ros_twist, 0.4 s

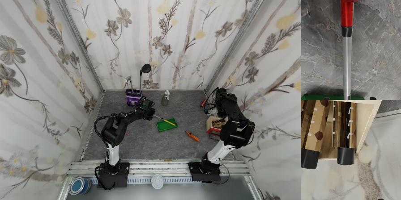R 329 -495 175, -2 -53 -85, 99 -14 7, 47. L 391 35 75, 39 -44 -81, 72 -40 56, 36. Camera -112 73 897, 63 -2 -78, -1 -100 1

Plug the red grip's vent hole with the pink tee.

right_twist: {linear: {x: 0.001, y: -0.001, z: -0.001}, angular: {x: 0.00, y: 0.00, z: 0.00}}
right_gripper: {position: 0.048}
left_twist: {linear: {x: 0.000, y: 0.001, z: 0.000}, angular: {x: 0.00, y: 0.00, z: 0.00}}
left_gripper: {position: 0.036}
